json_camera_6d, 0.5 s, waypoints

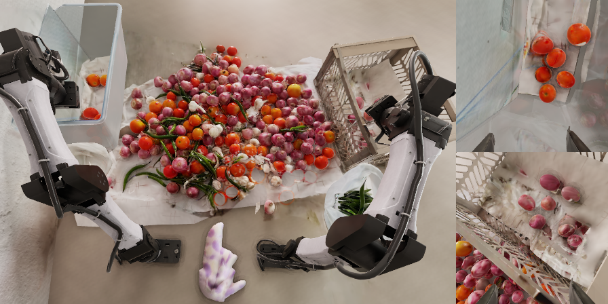R 442 -107 661, 32 -25 91, 67 74 -3, 57. L -475 -142 664, -35 7 93, 93 -8 36, 56. Camera 837, 1 -34 -94
{"right": {"position": [0.442, -0.107, 0.661], "rotation": [0.668, -0.625, -0.404, 0.673, 0.739, -0.031], "gripper": 0.057}, "left": {"position": [-0.475, -0.142, 0.664], "rotation": [-0.096, -0.995, 0.037, 0.931, -0.077, 0.358], "gripper": 0.056}}

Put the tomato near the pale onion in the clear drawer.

{"right": {"position": [0.442, -0.107, 0.661], "rotation": [0.668, -0.626, -0.403, 0.673, 0.739, -0.032], "gripper": 0.057}, "left": {"position": [-0.454, -0.123, 0.589], "rotation": [-0.272, -0.943, -0.191, 0.927, -0.310, 0.209], "gripper": 0.056}}
